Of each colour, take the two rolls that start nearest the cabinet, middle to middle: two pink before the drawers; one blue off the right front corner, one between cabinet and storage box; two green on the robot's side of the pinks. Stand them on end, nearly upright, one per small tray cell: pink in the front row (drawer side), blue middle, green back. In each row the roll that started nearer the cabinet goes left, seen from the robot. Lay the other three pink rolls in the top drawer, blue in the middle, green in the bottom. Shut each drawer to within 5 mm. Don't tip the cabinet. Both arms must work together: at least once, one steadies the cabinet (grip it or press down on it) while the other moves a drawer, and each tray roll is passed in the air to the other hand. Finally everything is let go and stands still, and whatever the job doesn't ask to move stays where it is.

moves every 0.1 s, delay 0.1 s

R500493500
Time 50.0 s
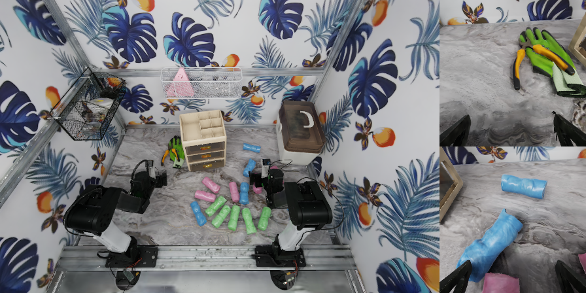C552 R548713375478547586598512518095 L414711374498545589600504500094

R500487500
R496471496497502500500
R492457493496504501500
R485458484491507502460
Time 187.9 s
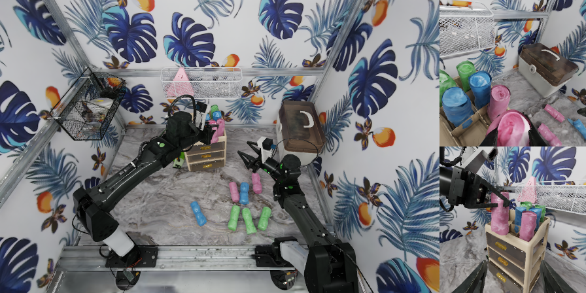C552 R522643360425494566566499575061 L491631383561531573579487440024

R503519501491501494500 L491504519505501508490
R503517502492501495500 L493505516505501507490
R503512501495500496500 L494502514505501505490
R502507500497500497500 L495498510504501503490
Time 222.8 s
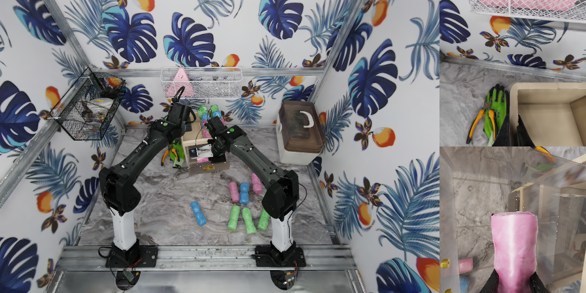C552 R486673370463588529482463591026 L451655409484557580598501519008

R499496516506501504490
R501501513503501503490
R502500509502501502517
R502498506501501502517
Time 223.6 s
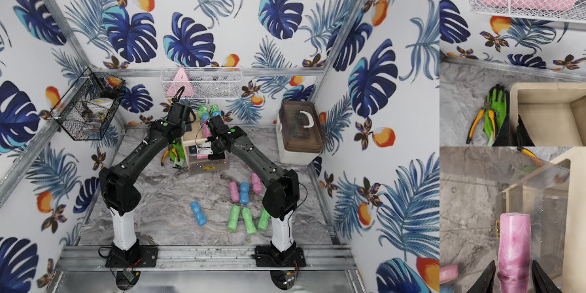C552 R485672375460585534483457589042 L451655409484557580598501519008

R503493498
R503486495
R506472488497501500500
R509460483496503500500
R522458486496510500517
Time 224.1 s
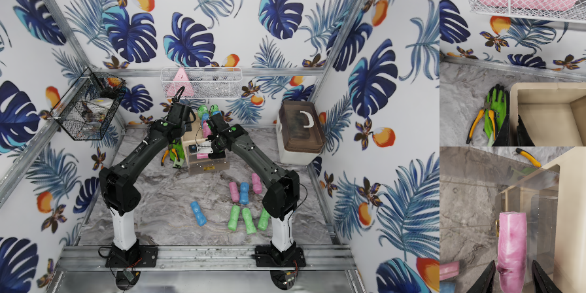C552 R486663374459584536485455588046 L451655409484557580598501519008

R533466488495517500517
R545474491494524499509
R553468495496528500500
R558461497500530502500
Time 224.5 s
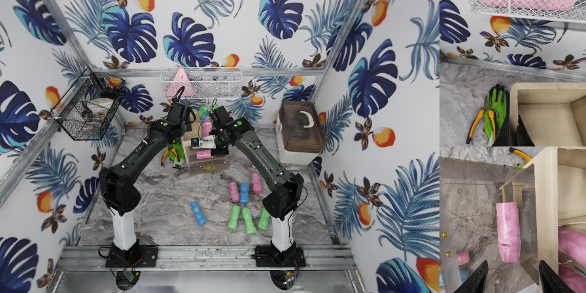C552 R493659372466587537497460592059 L451655409484557580598501519008

R558461496502530503500
R546470493501524503500
R545481493500524503500
R547490494499525503500
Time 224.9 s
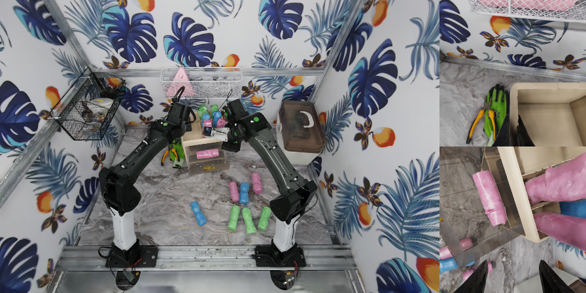C552 R506649373473584546520458588059 L451655409484557580598501519008

R541494494498521503500
R542496494500523504500
R542501493501524506500
R535502493501520505500
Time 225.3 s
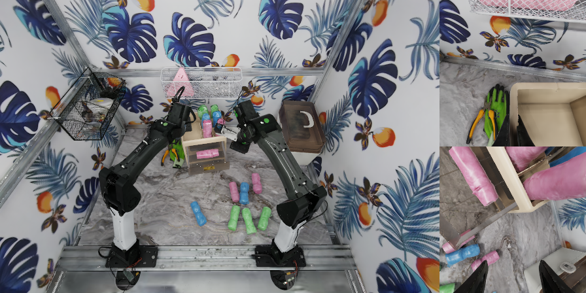C552 R518653371481586547539463584059 L451655409484557580598501519008

R535503496502522506500
R532507497502524507500
R527507496501520506500
R527510496501522507500
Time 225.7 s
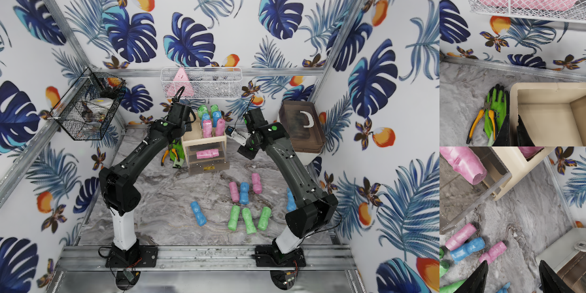C552 R528659369487587547555467576059 L451655409484557580598501519008

R526513497502523508500
R523511495501520507500
R522514496500522507500
R520517496500524508500
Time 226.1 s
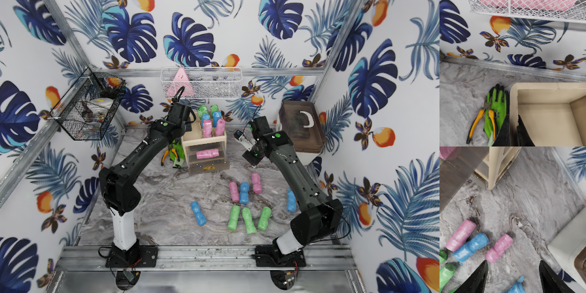C552 R534666367491588546570472566059 L451655409484557580598501519008

R518514495500520507500
R518517494499522507500
R518518495499524507500
R516514495500520506500
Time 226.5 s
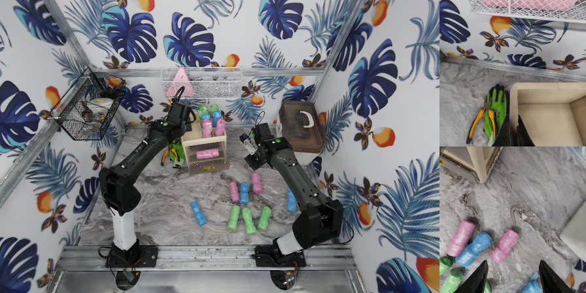C552 R538676365494590542582480553059 L451655409484557580598501519008

R516517494498521506500
R516520494498523507500
R513515494498520506500
R513519492497521506500
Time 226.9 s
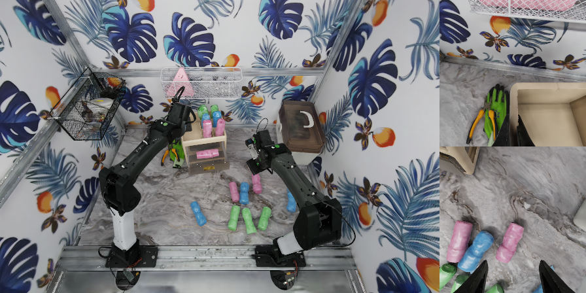C552 R542685362498593537591487539059 L451655409484557580598501519008

R511519493497522506500
R511519493497519505500
R509517493496518505500
R507515494497517505500
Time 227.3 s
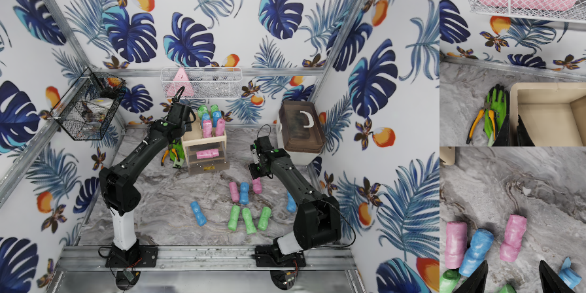C552 R544692359499595533597492524059 L451655409484557580598501519008

R507516493496516504500
R507516492495514503500
R506513494496512503500
R505509496497509502500
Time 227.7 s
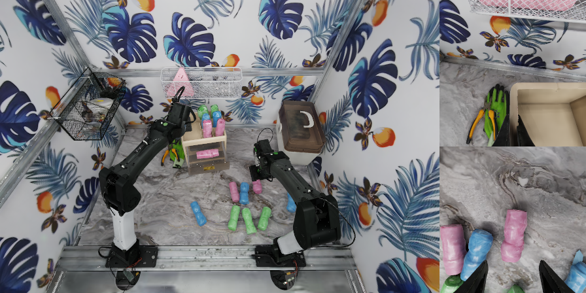C552 R545697357500596529599496513059 L451655409484557580598501519008

R504508495497508502500
R504508495497508502500
R504509493496508502500
R505510492496508501500
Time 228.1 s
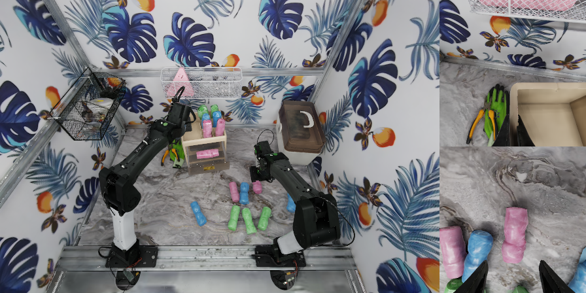C552 R545699357499596528600498508059 L451655409484557580598501519008

R505509493496508501500
R505507494497507501500
R504504496498505501500
R504503497498504500500
